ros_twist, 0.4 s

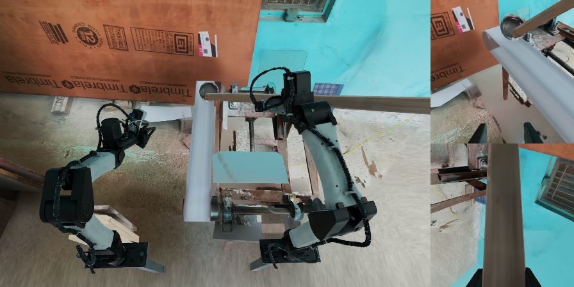R 414 -297 1207, 74 -25 -62, 66 12 74, 34. L 460 219 1000, 75 -53 -40, -57 -82 0, 34. Camera -104 -21 1804, 51 -3 -86, -3 -100 2

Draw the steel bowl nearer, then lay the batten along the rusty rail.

right_twist: {linear: {x: -0.088, y: 0.003, z: 0.012}, angular: {x: -0.01, y: 0.03, z: 0.06}}
right_gripper: {position: 0.000}
left_twist: {linear: {x: 0.000, y: 0.000, z: 0.000}, angular: {x: 0.00, y: 0.00, z: 0.00}}
left_gripper: {position: 0.034}
